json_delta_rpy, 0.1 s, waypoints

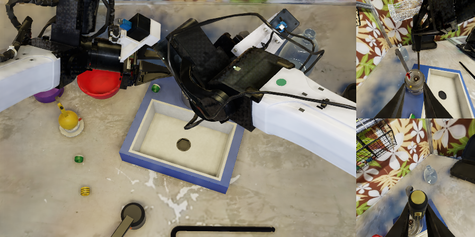R 387 -126 231, 78 -45 -43, -61 -71 -35, 27. L 406 15 173, 3 -97 -26, -99 1 -15, 33. Camera 4 0 696, 48 0 -88, 0 -100 0

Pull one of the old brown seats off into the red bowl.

{"right": {"position": {"x": 7.6, "y": 13.3, "z": -5.2}, "rotation": {"roll": 4.3, "pitch": -2.4, "yaw": 0.1}, "grip": 0.00}, "left": {"position": {"x": 0.2, "y": 0.3, "z": -0.7}, "grip": 0.36}}
